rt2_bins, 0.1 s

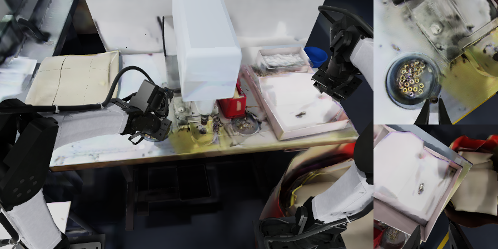R 340 -452 190, 23 -35 -91, -82 -57 2, 34. L 351 43 66, 44 -29 -85, -55 -83 0, 10. Camera -112 12 716, 58 -6 -81, -9 -100 1

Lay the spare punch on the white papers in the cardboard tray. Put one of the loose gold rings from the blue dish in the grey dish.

0 128 128 128 128 128 128 160 115 125 128 120 112 134 239
